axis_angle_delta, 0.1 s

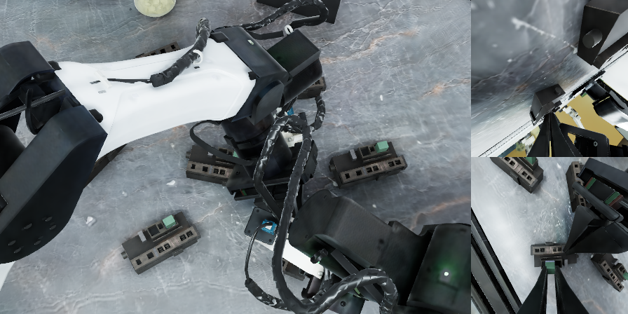R 131 -97 62, 31 31 -90, 91 -39 17, 13. L 181 -86 40, -54 -44 -72, -3 -84 53, 0. Camera -5 -1 701, 37 -1 -93, 0 -100 1

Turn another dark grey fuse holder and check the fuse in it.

right position: 0.0 -0.1 -0.4; rotation: -0.08 -0.56 -0.82 0.8; gripper: 0.5
left position: -0.1 1.4 -2.7; rotation: 0.97 -0.24 -0.10 5.4
